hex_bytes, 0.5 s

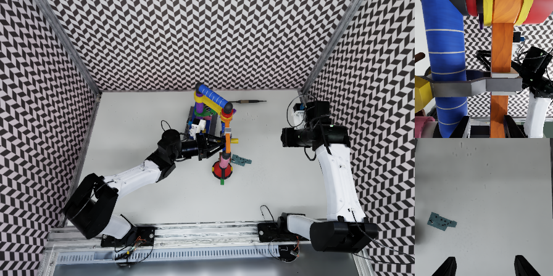R 325 698 399, -2 88 47, 100 0 4, 59. L 64 681 363, 98 1 19, 1 -100 -2, 35. Camera 943, 2 87 49, 100 -2 0

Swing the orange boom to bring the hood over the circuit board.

8008008008008008005E57F98078017FB7FB804A3A
